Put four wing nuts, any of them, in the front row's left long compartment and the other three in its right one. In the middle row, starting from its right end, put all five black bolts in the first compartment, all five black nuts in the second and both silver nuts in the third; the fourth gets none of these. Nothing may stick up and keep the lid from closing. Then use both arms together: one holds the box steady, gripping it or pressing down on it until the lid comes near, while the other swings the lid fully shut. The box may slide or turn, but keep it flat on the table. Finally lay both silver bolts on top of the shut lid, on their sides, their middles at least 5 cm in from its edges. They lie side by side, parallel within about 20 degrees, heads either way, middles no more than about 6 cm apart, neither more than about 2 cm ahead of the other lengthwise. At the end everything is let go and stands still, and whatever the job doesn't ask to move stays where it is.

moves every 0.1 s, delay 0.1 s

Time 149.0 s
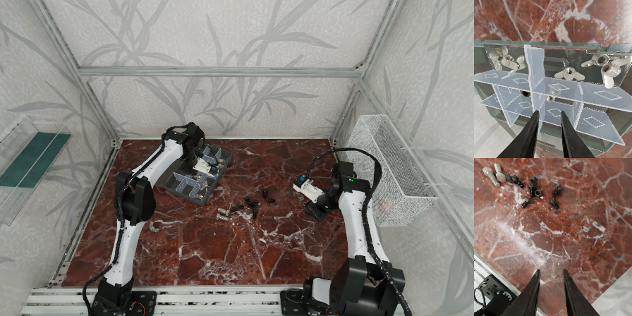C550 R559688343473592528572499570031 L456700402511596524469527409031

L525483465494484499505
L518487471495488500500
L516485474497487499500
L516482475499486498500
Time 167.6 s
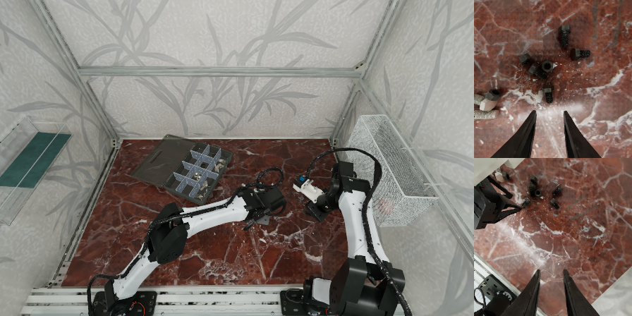C550 R559688343473592528572499570031 L515713352509591539598499481037

L499517508
L500511506
L501508505
L502506504
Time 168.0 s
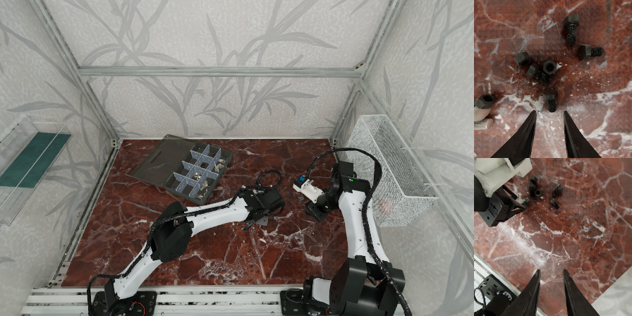C550 R559688343473592528572499570031 L514718354507592539598500481037

L502507505
L501507504
L500508504
L500508503
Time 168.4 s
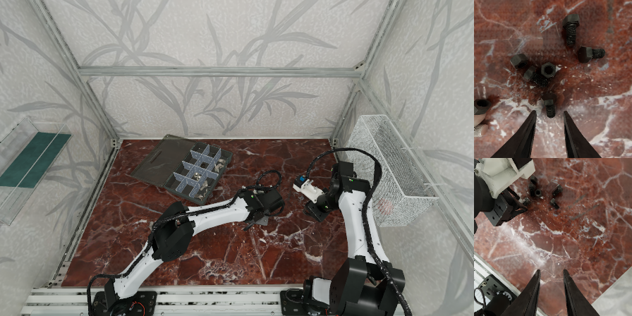C550 R559688343473592528572499570031 L515720355508592539598500481037

L500509503
L500508502
L500505502
L501503501
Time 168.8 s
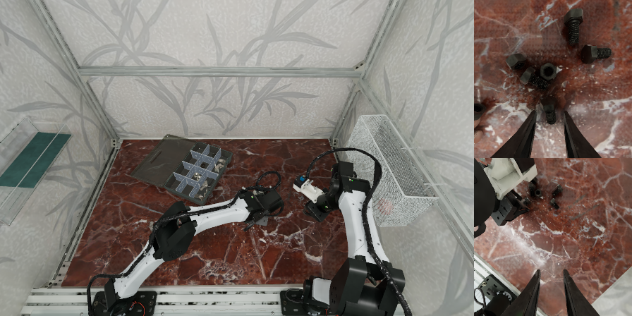C550 R559688343473592528572499570031 L515722355508592539598500481037

L501501501
hold
L500501501500502500463
L500500501500502500463
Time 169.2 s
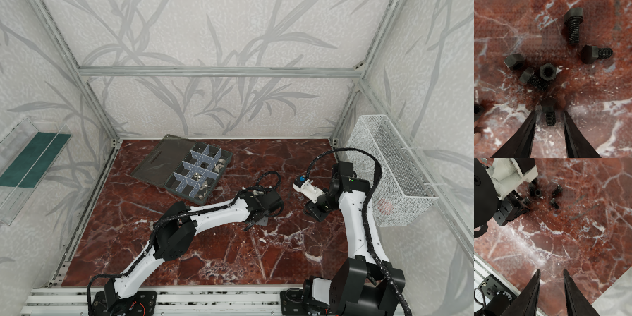C550 R559688343473592528572499570031 L515722355508591540598500481016

L500501500500502500484
L499501500500501500487
L499501500500501500488
L499501500500501500488
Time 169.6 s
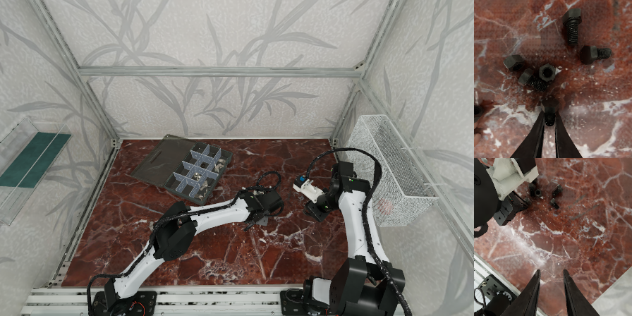C550 R559688343473592528572499570031 L515722356508591540598500480013

hold
hold
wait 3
L498501498
L498501498
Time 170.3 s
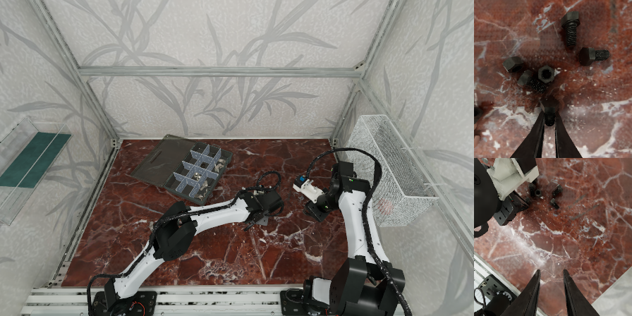C550 R559688343473592528572499570031 L515722356509591541598500480013

L498501498
L491489494499499504490
L483477489498499507490
L486454486501501505490
L491430485504503502490
L495413503509505496490
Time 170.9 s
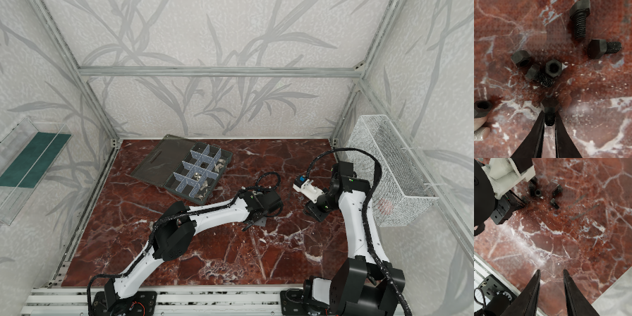C550 R559688343473592528572499570031 L511720353502593537598506480013

L503420507510505493490
L501419520512506491490
L493441529511505493490
L485455539510504494490
